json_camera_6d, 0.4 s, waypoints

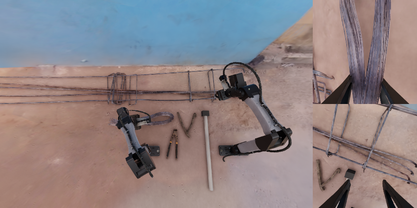R 430 -69 941, -10 -2 99, 93 -34 9, 69. L -120 124 1005, 29 4 95, 13 99 -8, 50. Camera 1076, 0 -25 -97
{"right": {"position": [0.430, -0.069, 0.941], "rotation": [-0.341, -0.938, -0.056, 0.935, -0.345, 0.087], "gripper": 0.069}, "left": {"position": [-0.120, 0.124, 1.005], "rotation": [0.946, -0.152, -0.286, 0.134, 0.988, -0.081], "gripper": 0.050}}

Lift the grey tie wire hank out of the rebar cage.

{"right": {"position": [0.430, -0.069, 0.941], "rotation": [-0.345, -0.937, -0.059, 0.934, -0.349, 0.081], "gripper": 0.070}, "left": {"position": [-0.114, 0.146, 1.042], "rotation": [0.933, -0.149, -0.328, 0.133, 0.988, -0.072], "gripper": 0.011}}
